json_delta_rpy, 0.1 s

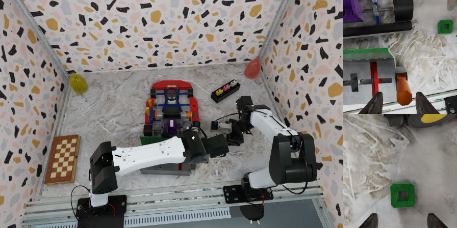R 235 -252 52, 7 33 -94, 98 -22 -1, 59. L 140 -83 154, 40 -10 -91, -19 -98 2, 40. Camera -157 17 910, 54 -3 -84, -8 -100 -2

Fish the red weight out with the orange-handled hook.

{"right": {"grip": 0.65}, "left": {"position": {"x": -1.8, "y": -1.7, "z": -1.7}, "rotation": {"roll": 0.0, "pitch": 0.1, "yaw": 0.2}}}
